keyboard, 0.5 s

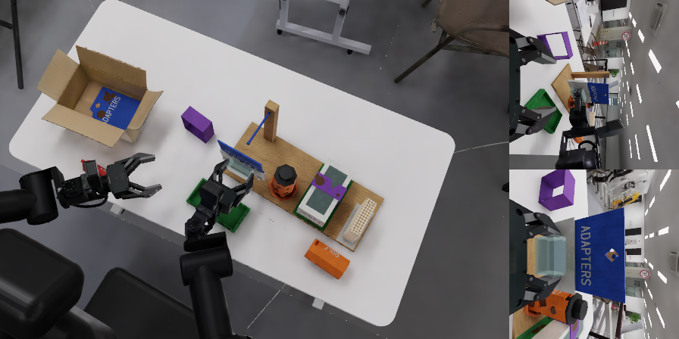R -40 1233 396, 50 26 83, 86 0 -51, 68. L -255 1216 384, 96 10 27, 27 0 -96, 75. Camera 1340, 0 95 31, 100 0 0

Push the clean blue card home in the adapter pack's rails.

R> d7 f1 w10 x40
